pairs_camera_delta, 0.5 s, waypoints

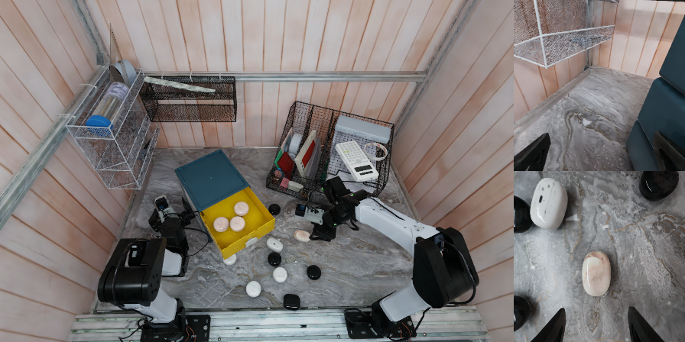R 198 206 878, -38 51 77, 27 -74 62, 58. L -311 126 899, -40 -61 69, 91 -36 20, 97. Camera 888, 0 -63 -78

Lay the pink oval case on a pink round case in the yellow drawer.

R: position x=-26 y=+17 z=+40 rotation rx=+1.2 ry=-0.1 rz=+0.6 grip=-1 | L: position x=+0 y=+0 z=+0
